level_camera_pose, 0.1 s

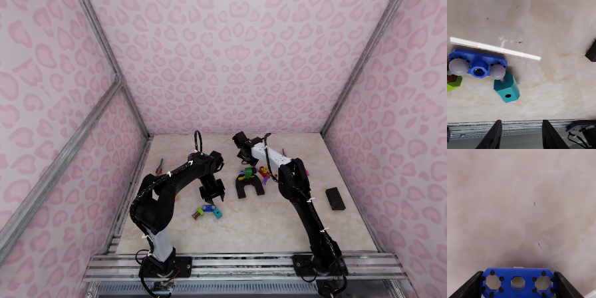R 137 840 657, 18 87 46, 82 13 -56, 67. L -36 781 371, 26 93 -24, 92 -17 35, 41. Camera 872, -1 75 66, 100 1 0
R534710414518587546582513444067 L491695343526593476592483535041

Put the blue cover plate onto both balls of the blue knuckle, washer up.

R523705419497580559574542448025 L493690345537589473593466514041
